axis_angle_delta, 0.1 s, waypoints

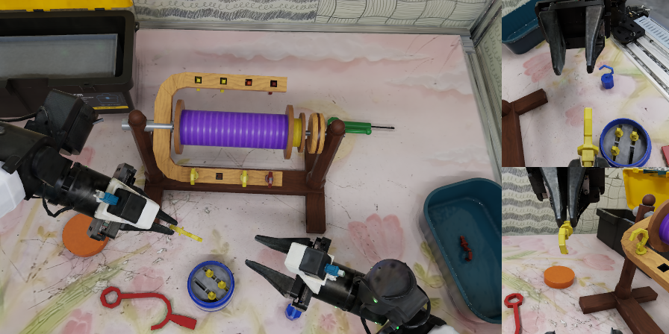R 180 -54 172, 39 92 -2, 91 -39 13, 30. L 209 76 214, -24 -86 -45, -90 38 -23, 6. Camera -3 -11 843, 43 -4 -90, -1 -100 4

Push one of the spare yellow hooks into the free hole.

right position: -1.0 1.6 2.3; rotation: 0.59 -0.81 0.05 10.3; gripper: 3.0
left position: -0.1 -0.2 0.6; rotation: -0.96 0.28 -0.07 2.1; gripper: 0.0
